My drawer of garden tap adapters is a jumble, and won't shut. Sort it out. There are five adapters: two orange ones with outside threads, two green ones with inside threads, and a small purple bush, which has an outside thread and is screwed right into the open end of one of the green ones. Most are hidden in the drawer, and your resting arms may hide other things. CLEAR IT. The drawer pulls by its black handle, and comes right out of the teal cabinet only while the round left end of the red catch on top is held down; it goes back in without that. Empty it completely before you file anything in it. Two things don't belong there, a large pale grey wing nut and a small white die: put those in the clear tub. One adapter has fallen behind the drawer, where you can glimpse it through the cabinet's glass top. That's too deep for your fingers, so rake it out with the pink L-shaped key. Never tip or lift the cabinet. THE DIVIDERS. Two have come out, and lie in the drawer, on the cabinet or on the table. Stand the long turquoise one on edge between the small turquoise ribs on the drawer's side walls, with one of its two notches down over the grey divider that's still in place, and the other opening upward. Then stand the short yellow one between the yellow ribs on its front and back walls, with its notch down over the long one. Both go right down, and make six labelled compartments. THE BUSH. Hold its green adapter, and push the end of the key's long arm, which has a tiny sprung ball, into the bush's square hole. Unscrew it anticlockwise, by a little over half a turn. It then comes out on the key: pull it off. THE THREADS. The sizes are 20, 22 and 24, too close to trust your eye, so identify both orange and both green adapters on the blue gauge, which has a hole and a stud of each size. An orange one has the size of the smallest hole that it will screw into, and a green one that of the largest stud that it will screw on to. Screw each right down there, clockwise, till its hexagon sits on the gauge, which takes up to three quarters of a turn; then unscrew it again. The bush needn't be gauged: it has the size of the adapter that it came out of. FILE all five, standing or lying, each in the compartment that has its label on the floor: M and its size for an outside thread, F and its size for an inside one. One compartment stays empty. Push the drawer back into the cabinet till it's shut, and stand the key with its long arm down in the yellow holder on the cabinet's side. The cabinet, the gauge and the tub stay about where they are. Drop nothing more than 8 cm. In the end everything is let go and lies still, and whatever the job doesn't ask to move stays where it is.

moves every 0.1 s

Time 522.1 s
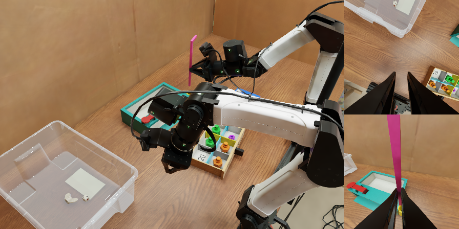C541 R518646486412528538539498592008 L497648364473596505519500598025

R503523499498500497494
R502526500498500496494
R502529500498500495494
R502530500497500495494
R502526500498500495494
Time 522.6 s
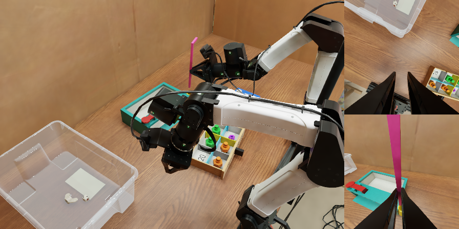C541 R519648486412528538539499592008 L497648364473596505519500598025

R502523500498500495494
R501520500498500496494
R501520499498500496494
R502520499498500495494
R502520499498500495494
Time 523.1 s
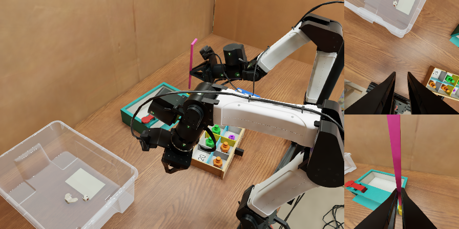C541 R519650486412529538539499592008 L497648364473596505519500598025

R502517500498500496494
R501511500
R501505500
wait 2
R498502501
R497503502
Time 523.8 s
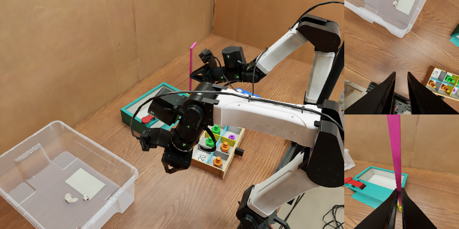C541 R519654486413532537539499592008 L497648364473596505519500598025

R497506501
R498506501
R498503501
R499504500
R499506500
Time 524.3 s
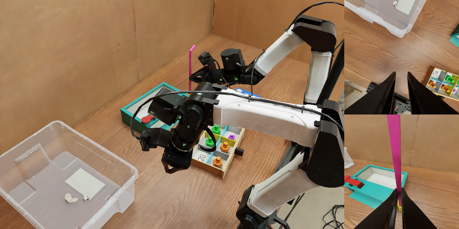C541 R518657486413532537539499592008 L497648364473596505519500598025

R500506500
R500508499
R500509499
R500509498
R500506498
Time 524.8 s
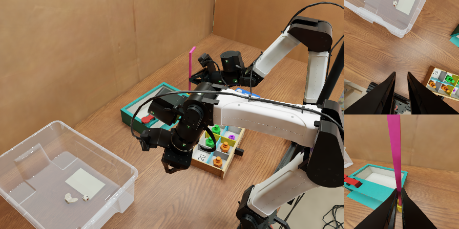C541 R518659487413532538539499592008 L497648364473596505519500598025

R500503498
R500503498
R500503498
R500503498
R500502498
R500502498
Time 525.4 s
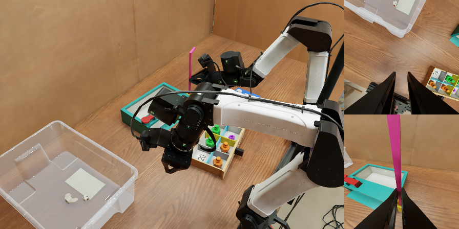C541 R518659487413532538539499592008 L497648364473596505519500598025

R500502498
R500502499
hold
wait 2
R501508499
R501515499
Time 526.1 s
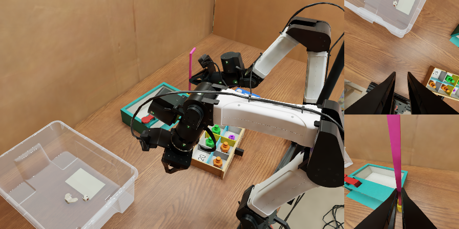C541 R519660487413531538539499592008 L497648364473596505519500598025

R501519499
R501518499
R501515499
R501510500
R501509500
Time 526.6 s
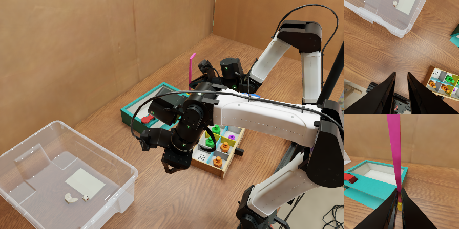C541 R519666487413531538540499592008 L497648364473596505519500598025

R501509499
R501511499
R501511499
R501511500
R501508500
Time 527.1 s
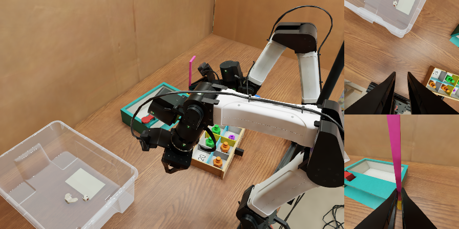C541 R519669487413531538540499592008 L497648364473596505519500598025

R501505500
R501503499
R501503499
R501503499
R501503500
R501502500
R501502500
R501502499
R501502499
R501502499
R501502500
R501502500
R501502500
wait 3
R501502499500500500539
R501501500500500500539
